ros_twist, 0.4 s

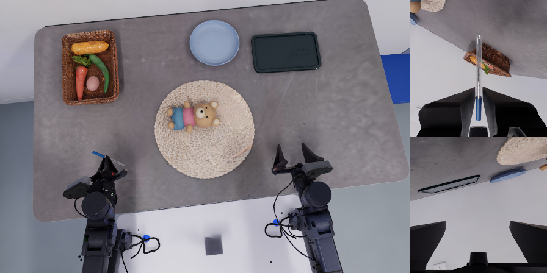R 244 -287 128, 97 8 -22, -2 97 25, 88. L 264 307 151, 93 6 -36, -24 86 -46, 7. Camera 134 16 1012, 20 -3 -98, -11 -99 1

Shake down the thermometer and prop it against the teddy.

right_twist: {linear: {x: 0.000, y: 0.000, z: 0.000}, angular: {x: 0.00, y: 0.00, z: 0.00}}
right_gripper: {position: 0.088}
left_twist: {linear: {x: -0.001, y: 0.000, z: 0.001}, angular: {x: -0.01, y: 0.01, z: 0.01}}
left_gripper: {position: 0.000}
